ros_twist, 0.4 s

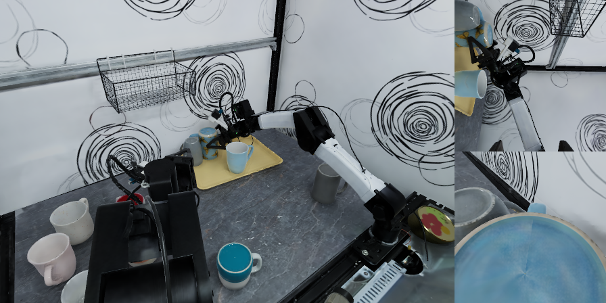R 665 -156 74, 52 75 -40, 81 -58 -3, 85. L 364 94 244, 74 -67 2, 0 3 100, 41. Camera -140 326 615, 69 -49 -54, -58 -82 0

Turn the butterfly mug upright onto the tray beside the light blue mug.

right_twist: {linear: {x: -0.061, y: -0.031, z: 0.079}, angular: {x: 0.11, y: 0.25, z: -0.02}}
right_gripper: {position: 0.044}
left_twist: {linear: {x: 0.000, y: 0.000, z: 0.000}, angular: {x: 0.00, y: 0.00, z: 0.00}}
left_gripper: {position: 0.040}
